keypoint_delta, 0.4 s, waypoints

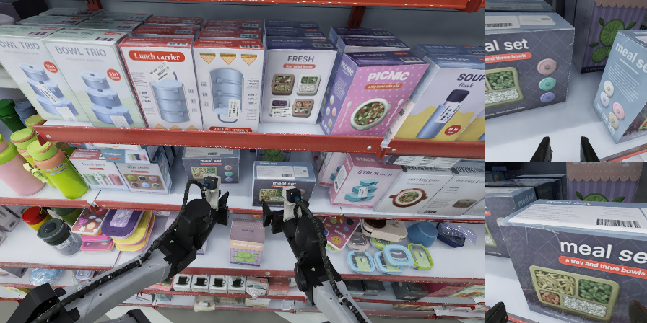R 118 578 398, -26 14 96, 97 3 26, 93. L -53 579 419, 33 24 92, 95 -8 -32, 24. Camera 1005, 1 72 70, 100 -2 0

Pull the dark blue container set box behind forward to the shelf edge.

R438514506541491529547493487 L448501501514518493474518503
